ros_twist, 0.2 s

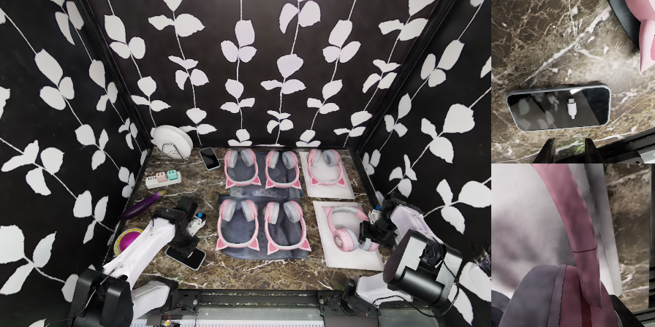R 196 -427 67, -3 -5 -100, -33 -94 5, 57. L 163 261 79, 0 0 -100, -50 -87 -1, 30. Camera -109 58 897, 64 -1 -77, 0 -100 2

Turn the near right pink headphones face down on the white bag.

right_twist: {linear: {x: -0.001, y: 0.001, z: -0.042}, angular: {x: -0.01, y: -0.02, z: 0.00}}
right_gripper: {position: 0.018}
left_twist: {linear: {x: -0.004, y: 0.000, z: -0.074}, angular: {x: 0.00, y: 0.00, z: 0.11}}
left_gripper: {position: 0.030}
